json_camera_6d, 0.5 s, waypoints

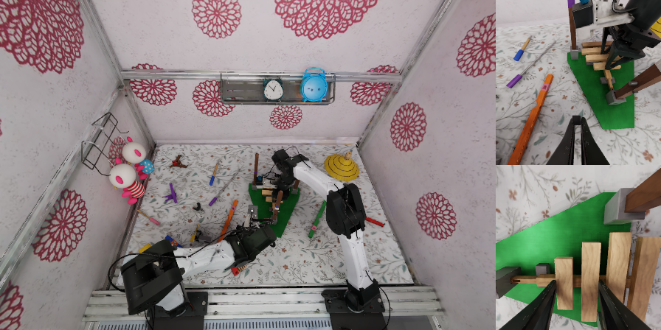R 122 136 993, -26 59 76, 10 -77 63, 57. L 15 228 859, 9 -24 97, 99 12 -6, 10. Camera 909, 2 -62 -79
{"right": {"position": [0.122, 0.136, 0.993], "rotation": [-0.961, -0.241, -0.137, 0.102, -0.767, 0.634], "gripper": 0.057}, "left": {"position": [0.015, 0.228, 0.859], "rotation": [0.104, -0.962, -0.252, 0.990, 0.124, -0.061], "gripper": 0.010}}

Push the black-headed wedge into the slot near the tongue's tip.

{"right": {"position": [0.121, 0.127, 0.996], "rotation": [-0.951, -0.274, -0.146, 0.124, -0.767, 0.629], "gripper": 0.016}, "left": {"position": [0.015, 0.228, 0.858], "rotation": [0.105, -0.962, -0.251, 0.990, 0.124, -0.063], "gripper": 0.000}}
